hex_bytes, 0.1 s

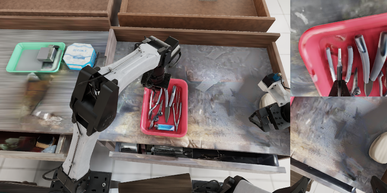R 367 551 207, -14 94 32, 93 2 37, 94. L 25 657 358, 0 100 0, 96 0 -27, 6. Camera 704, -3 90 45, 100 3 0

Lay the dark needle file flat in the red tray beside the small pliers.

800800800800800800001804800800800800800FFF
